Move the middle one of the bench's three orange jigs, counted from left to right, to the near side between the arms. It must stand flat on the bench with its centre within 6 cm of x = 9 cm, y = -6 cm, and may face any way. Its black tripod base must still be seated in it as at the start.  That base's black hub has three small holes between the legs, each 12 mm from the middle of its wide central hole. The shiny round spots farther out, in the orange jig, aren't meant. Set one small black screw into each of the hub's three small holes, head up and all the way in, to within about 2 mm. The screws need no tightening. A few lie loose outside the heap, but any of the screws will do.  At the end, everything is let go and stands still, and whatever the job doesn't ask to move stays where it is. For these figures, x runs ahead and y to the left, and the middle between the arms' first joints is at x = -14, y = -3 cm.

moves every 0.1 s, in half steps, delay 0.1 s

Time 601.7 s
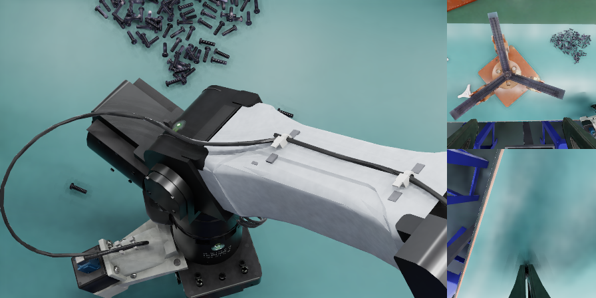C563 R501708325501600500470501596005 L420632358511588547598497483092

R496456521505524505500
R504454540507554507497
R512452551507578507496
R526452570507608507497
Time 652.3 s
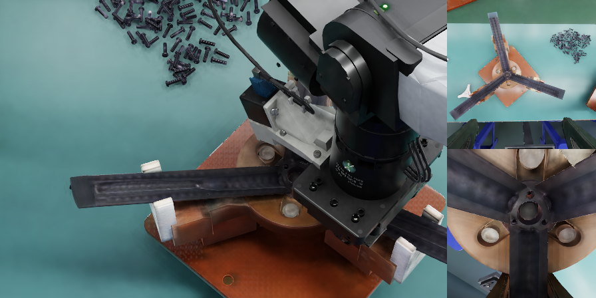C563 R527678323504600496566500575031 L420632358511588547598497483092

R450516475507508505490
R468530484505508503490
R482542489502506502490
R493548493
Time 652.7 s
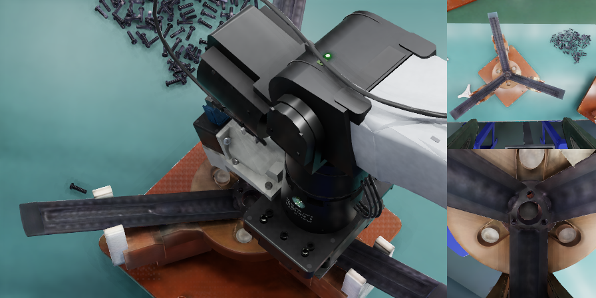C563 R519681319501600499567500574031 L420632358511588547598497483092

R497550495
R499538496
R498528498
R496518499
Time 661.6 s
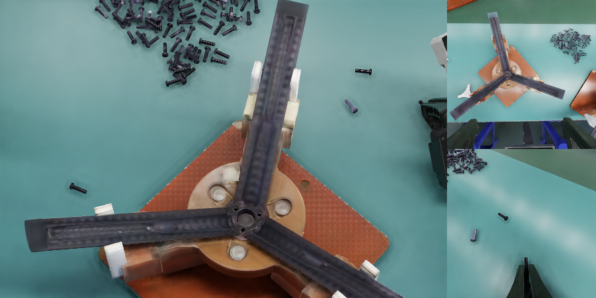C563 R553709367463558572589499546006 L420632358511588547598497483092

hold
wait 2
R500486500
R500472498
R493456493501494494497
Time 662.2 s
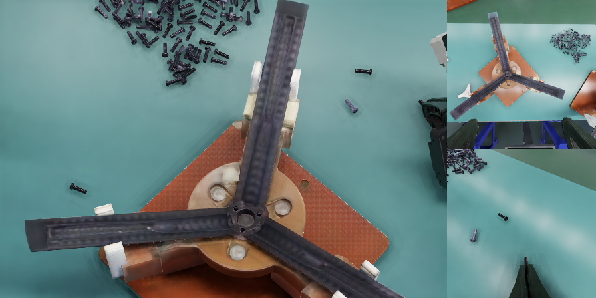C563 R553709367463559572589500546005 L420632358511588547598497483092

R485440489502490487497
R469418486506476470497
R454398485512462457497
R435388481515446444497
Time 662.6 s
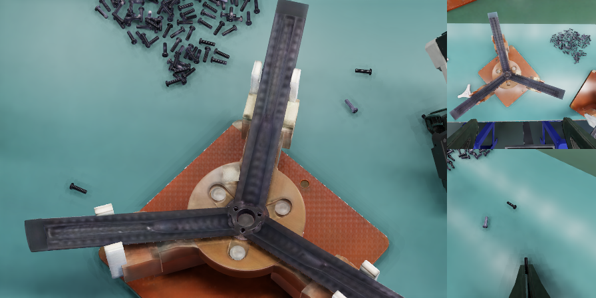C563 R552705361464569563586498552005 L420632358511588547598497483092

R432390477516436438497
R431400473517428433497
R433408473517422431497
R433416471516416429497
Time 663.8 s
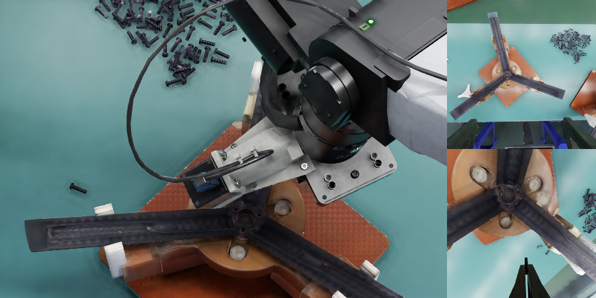C563 R520677339498597524450478584005 L420632358511588547598497483092

R452500477502418451497
R466508482502436461497
R473512487502450469497
R484518493504468479497
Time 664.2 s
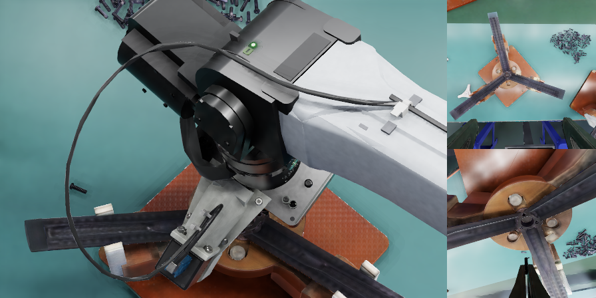C563 R512678336511596525418495557005 L420632358511588547598497483092

R491522498503480487497
R498520498503490493497
R501524494501494494497
R504522489499494494497
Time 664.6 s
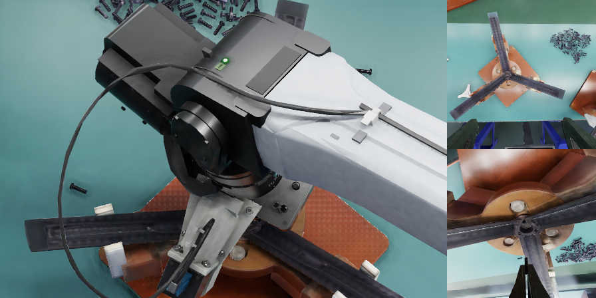C563 R511679336513595527413498549005 L420632358511588547598497483092

R502518489499496494497
R502514491499496494497
R500512492501496494497
R500512492501496494497
R502512491499496496497
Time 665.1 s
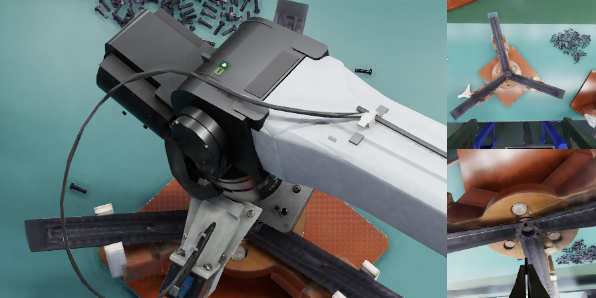C563 R511680336514595527413499549005 L420632358511588547598497483092

R500512492
R501506494
R499502496
hold
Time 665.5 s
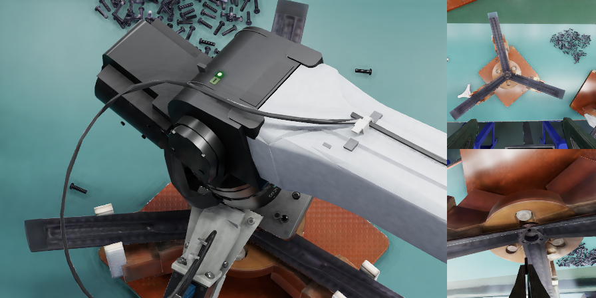C563 R511682335515595527412501547005 L420632358511588547598497483092

hold
hold
hold
R500502498
R499508494
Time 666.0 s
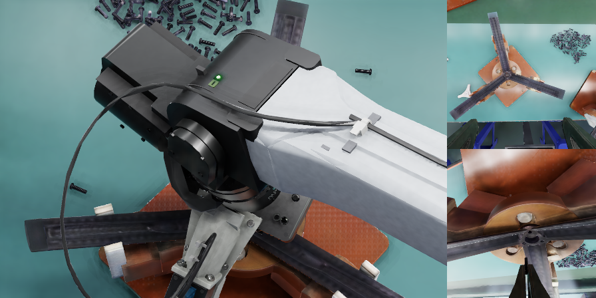C563 R511682335515595527412501547005 L420632358511588547598497483092

R498508492
R498508492
R497504495
R499502494
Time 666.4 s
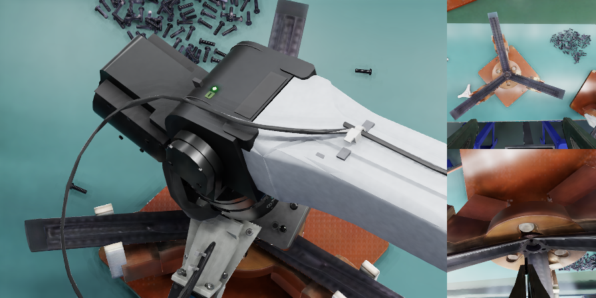C563 R511684334515595526411502546005 L420632358511588547598497483092

R499500496
hold
R500494500
R500494500
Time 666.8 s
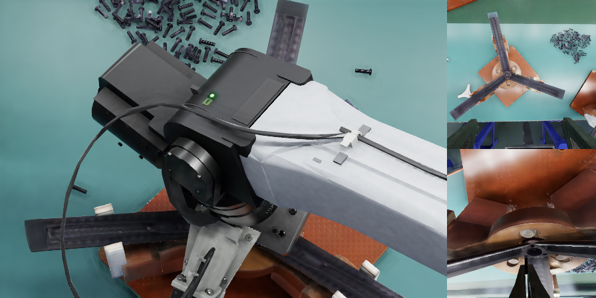C563 R511685333516595526411502546005 L420632358511588547598497483092

R500494500
R500494500
R500494500
R500494500
R500494500
R500494500
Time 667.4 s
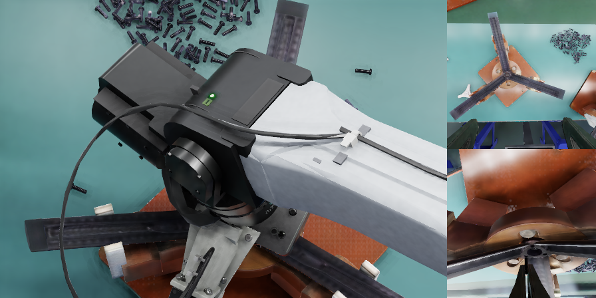C563 R511685333516595526412502547005 L420632358511588547598497483092

R500494500
R500496500
R500496500
R500496500
R498496500
R498496500
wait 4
R498498498
R500500498
hold
hold
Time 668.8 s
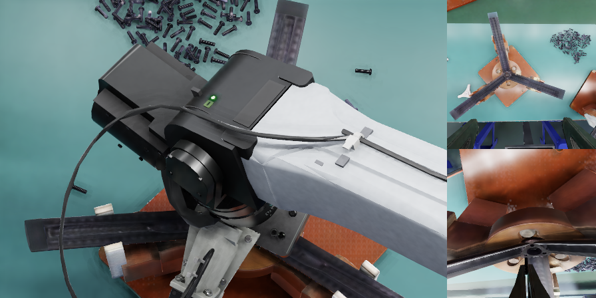C563 R511685333515595527412501547005 L420632358511588547598497483092

R500504498
R500504498
R502504498
R502506500
R502506500
hold
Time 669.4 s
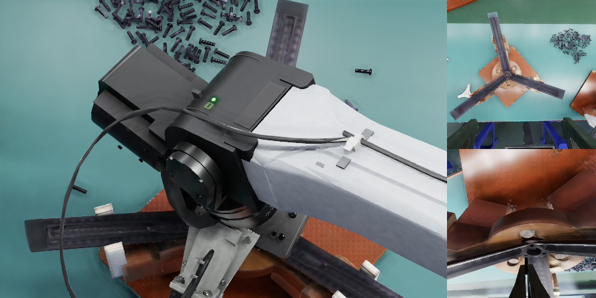C563 R510685333515595527412501547005 L420632358511588547598497483092

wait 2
R500504500
hold
R500504500
R500504500
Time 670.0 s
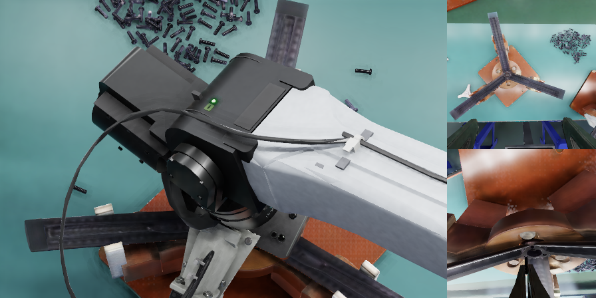C563 R511685333515595527412501547005 L420632358511588547598497483092

R500506500
R500506498
R500506500
R500506500
R500506500
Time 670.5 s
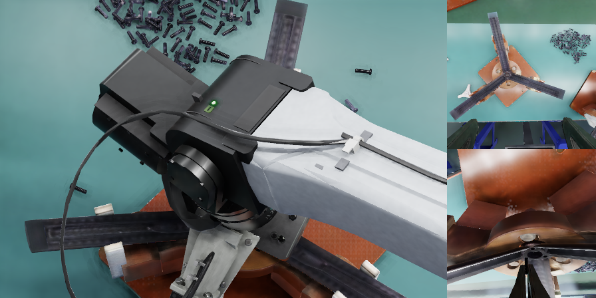C563 R511686333515595527412501547005 L420632358511588547598497483092

R500504500
hold
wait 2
R500504498505500495497
R500504498509500494497
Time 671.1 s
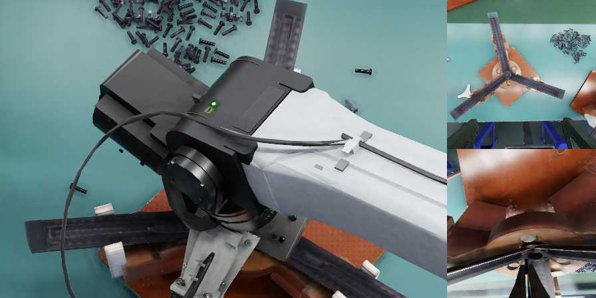C563 R511686333515595527412501547005 L420632358511588547598497483092

R500506498513500491497
R500504500514500491497
R500502500513502493497
R502502502509502494497
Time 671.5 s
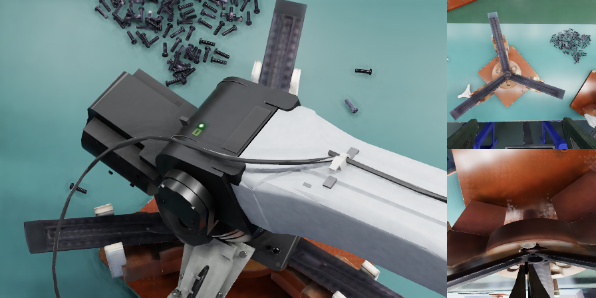C563 R510687332518593533411501547005 L420632358511588547598497483092

R502500502505502497514
R500500502504500497509
hold
hold
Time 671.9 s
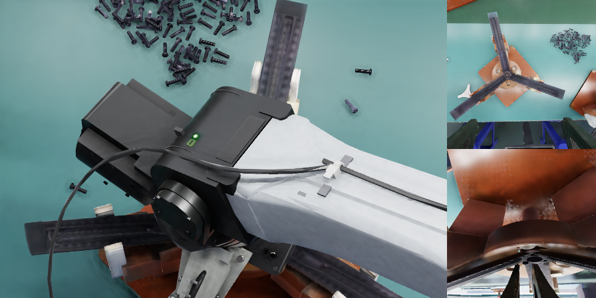C563 R510687333520591535412501547014 L420632358511588547598497483092

hold
hold
hold
R502486500
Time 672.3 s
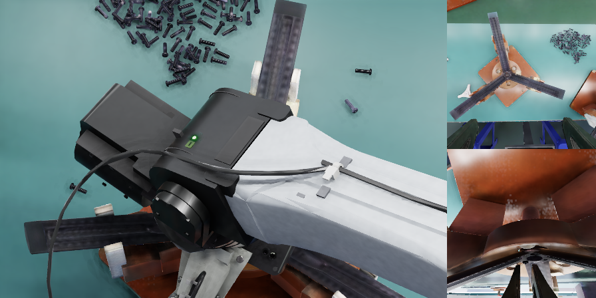C563 R510686333520591536412501547014 L420632358511588547598497483092

R502470500
R499454504498502502500
R494438511500504508500
R500432529494516520513
R508432539486524529513
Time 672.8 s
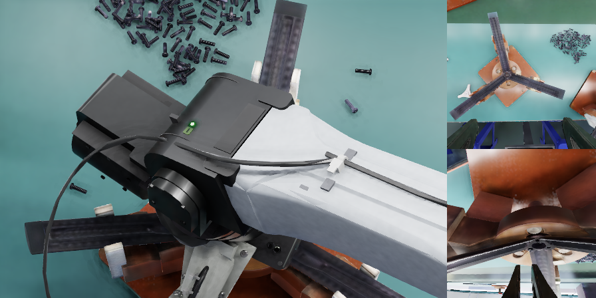C563 R511681332523591534412504547017 L420632358511588547598497483092

R522434559474540544507
R532442567464548552500
R531460571459552561500
R526484570456554566500
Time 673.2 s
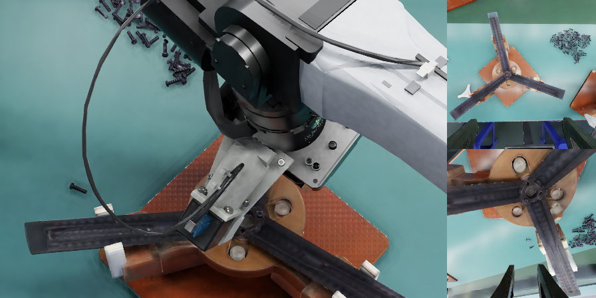C563 R519670342512597521425495566026 L420632358511588547598497483092

R522504567455552570500
R519508565456552574500
R517516566461552577500
R516520568465552581500
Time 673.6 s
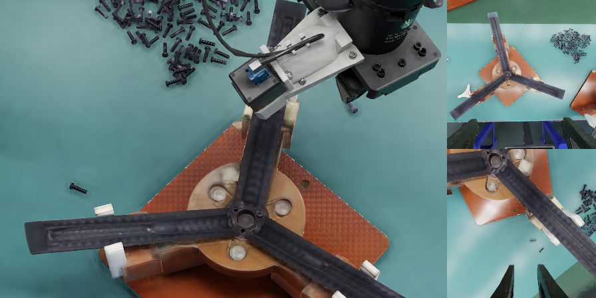C563 R530672356481598500455491589026 L420632358511588547598497483092

R514532569470550582500
R514540571472548581500
R516560560471544579500
R517572556473542577500
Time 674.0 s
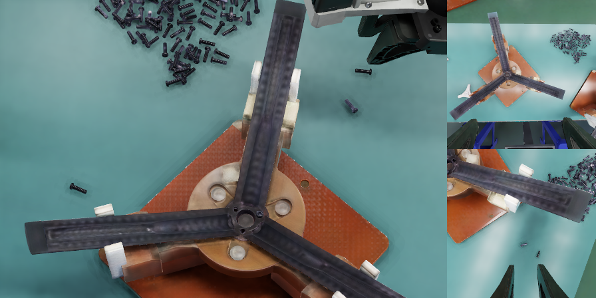C563 R536678367451587501482488598026 L420632358511588547598497483092

R515578546476538572500
R512578540479534566500
R505572525481524555500
R503566514482518544500
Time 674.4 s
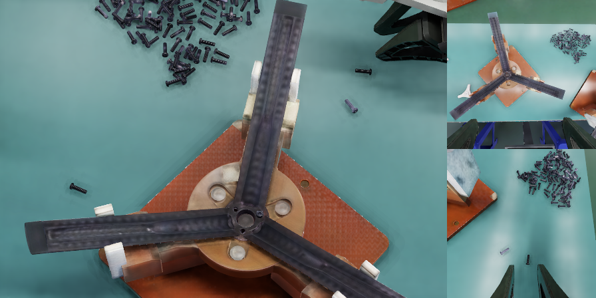C563 R541694377429570509505491600026 L420632358511588547598497483092

R499550504486510533500
R498538500489506525500
R500526500492504520500
R500520500493504516500
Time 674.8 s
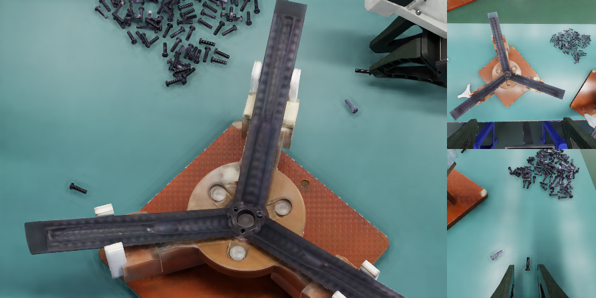C563 R541703378422562510511497599026 L420632358511588547598497483092

R504514497495504513500
R504508497495502513500
R504506497495502513500
R504504501496502511500
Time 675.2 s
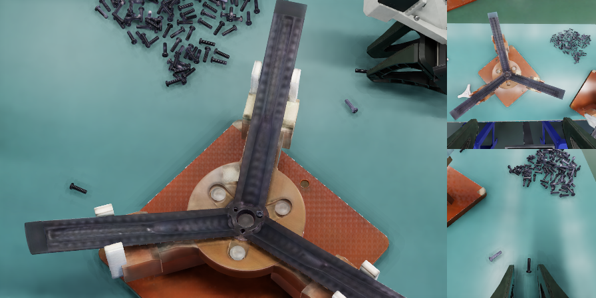C563 R540705378422561510511497599026 L420632358511588547598497483092

R504504501496502511500
R504504501496502511500
R504504501496502509500
R502500502497502507500
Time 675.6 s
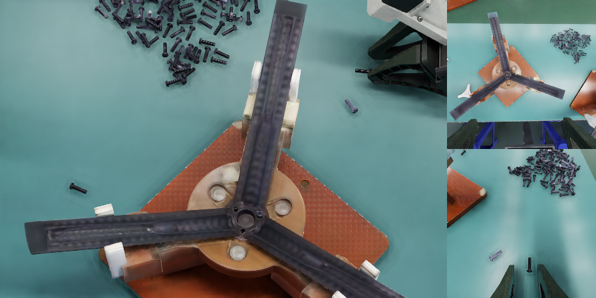C563 R541705378420559510512499599026 L420632358511588547598497483092

R498496502
R498494502
R498496502
hold
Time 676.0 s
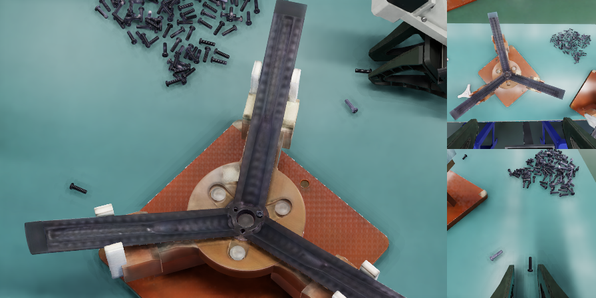C563 R541705377419557510512501599026 L420632358511588547598497483092

hold
R499502506
R496508509
R496510511
R494510511
R494508509
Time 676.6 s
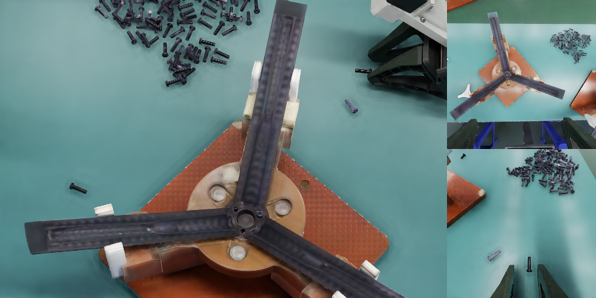C563 R541707378419557510513501599026 L420632358511588547598497483092

R496506509
R495504507
R495504505
R495502505
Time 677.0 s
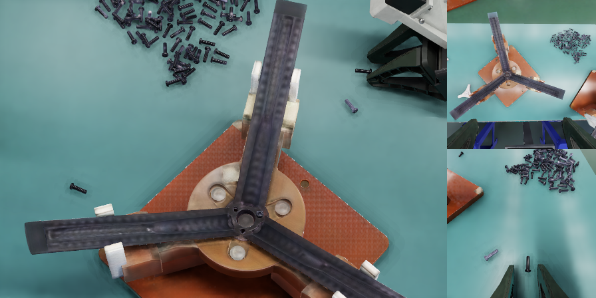C563 R541708378419557510513502599026 L420632358511588547598497483092

R495504503
R495504503
R494506501
R496508501
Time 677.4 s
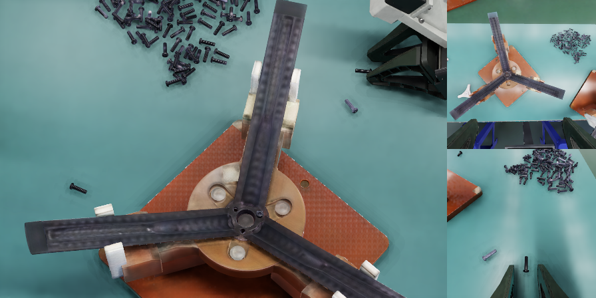C563 R541708379419557511513501599026 L420632358511588547598497483092

R496508501
R496508499
R496506501
R494504501
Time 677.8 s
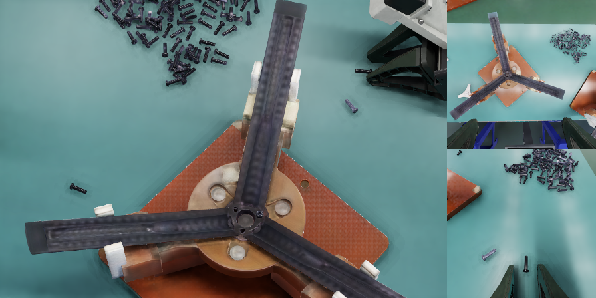C563 R541709379419557510513501599026 L420632358511588547598497483092

R496504501
R496504501
R496502501
hold
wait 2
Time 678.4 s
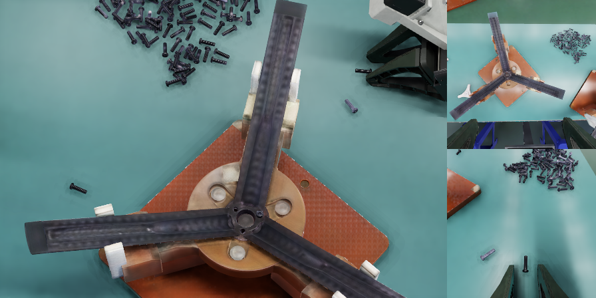C563 R541709379419557511513501599026 L420632358511588547598497483092

R500500502502500500474
R500500500502500500474
R500502500500500500493
hold
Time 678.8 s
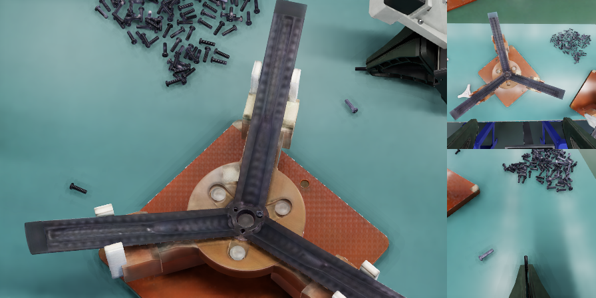C563 R541709379419557511513500599005 L420632358511588547598497483092

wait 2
R500484498
R499466496
R494438491501494494497
R487410488505490487497
R474374485517480474497
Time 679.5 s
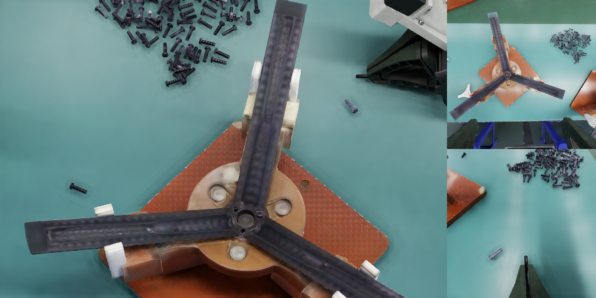C563 R541708376419558506513507599005 L420632358511588547598497483092

R465344477527470464497
R457334470538460456497
R458342464541456451497
R460366453542450447497
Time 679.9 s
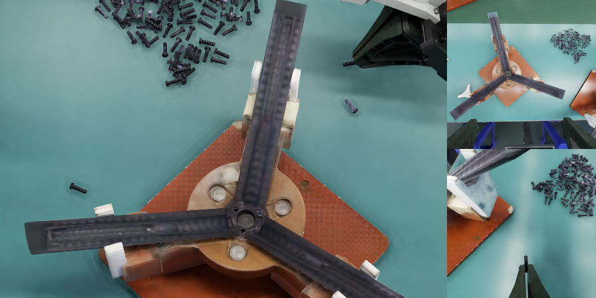C563 R534688370430571495498505600005 L420632358511588547598497483092

R461386447541448443497
R462404442545444438497
R461412439546440437497
R463430436550438435497
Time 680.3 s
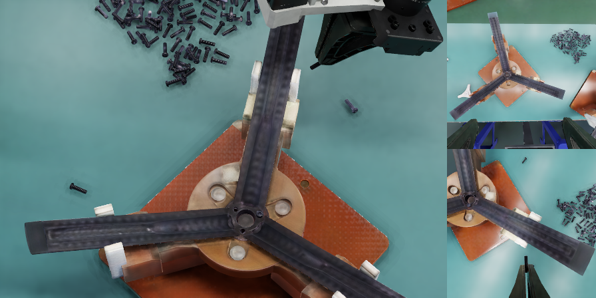C563 R524673360455589488469497595005 L420632358511588547598497483092

R464442436552436436497
R468466435554436436497
R473484436557436437497
R482508440554442442497
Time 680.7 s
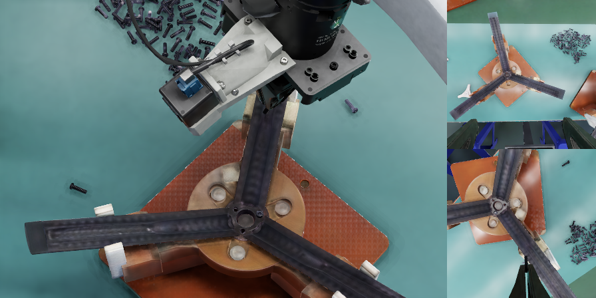C563 R512669347488599497435494576005 L420632358511588547598497483092

R488526449548448447497
R501534467540460457497
R508532478536468464497
R517520492528480476497
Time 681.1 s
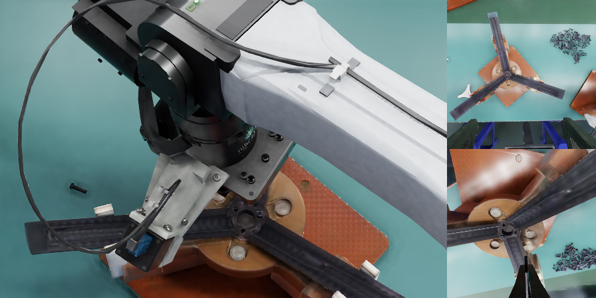C563 R504678337509598516415499553005 L420632358511588547598497483092

R521508502522490485497
R520494506515494495497
R515486505512496498497
R513476502510496500497
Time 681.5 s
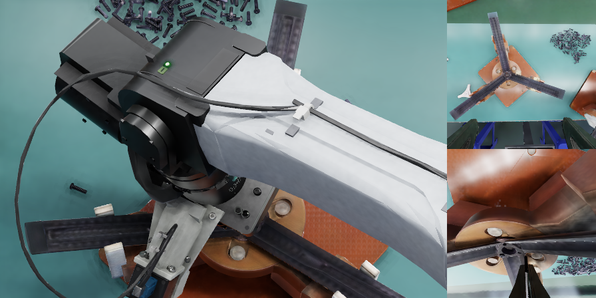C563 R505685336516596523413503549005 L420632358511588547598497483092

R513472502510496500497
R510470500510496500497
R510470500508496500497
R510470500508496500497
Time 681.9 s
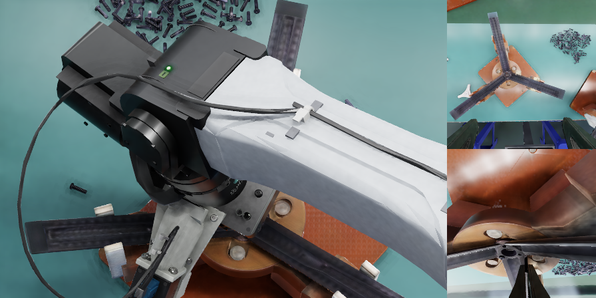C563 R505686337516596523413503549005 L420632358511588547598497483092

R510470500508496500497
R508474500508496500497
R504484501
hold
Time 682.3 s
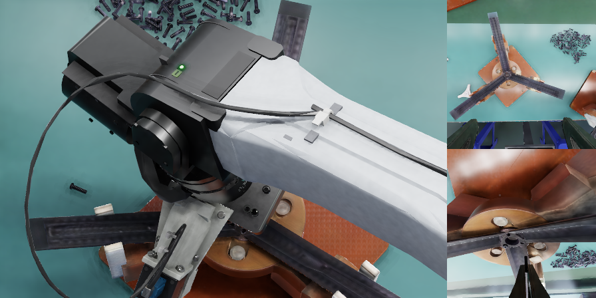C563 R506682337515595527412501548005 L420632358511588547598497483092

hold
R500504500
R500504498
hold
hold
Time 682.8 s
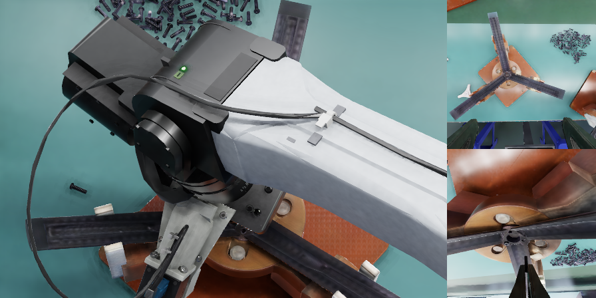C563 R506681337516595528412501547005 L420632358511588547598497483092

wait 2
R500506498
R499510494
R498512492
R498510492
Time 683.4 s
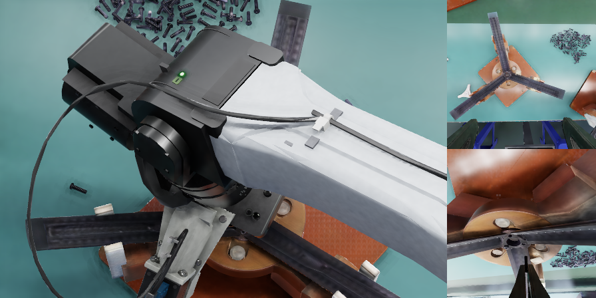C563 R506683336516595528411501546005 L420632358511588547598497483092

R499506494
R499504494
R499502496
hold
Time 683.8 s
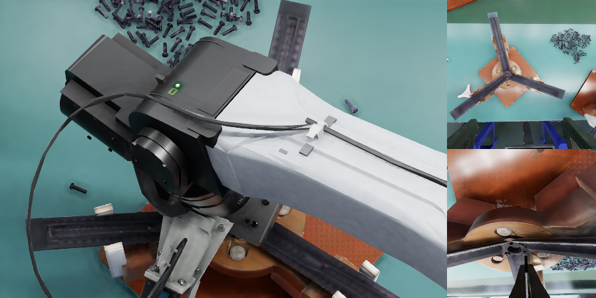C563 R506684335516595527411502546005 L420632358511588547598497483092

hold
hold
hold
hold
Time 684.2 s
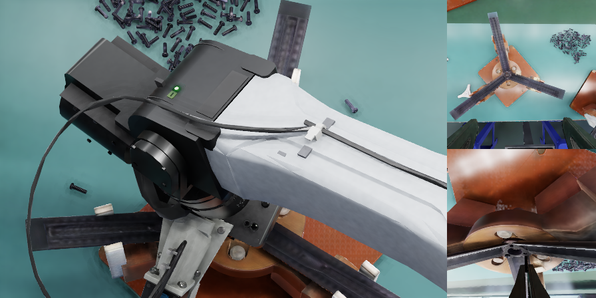C563 R506685335516595527411502546005 L420632358511588547598497483092

hold
hold
hold
hold
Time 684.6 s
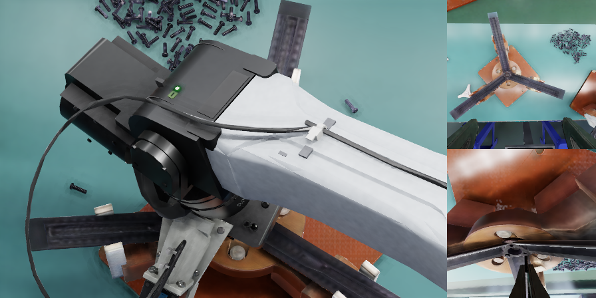C563 R506684335516595527412501547005 L420632358511588547598497483092

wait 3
R500500498
R499502496
hold
hold
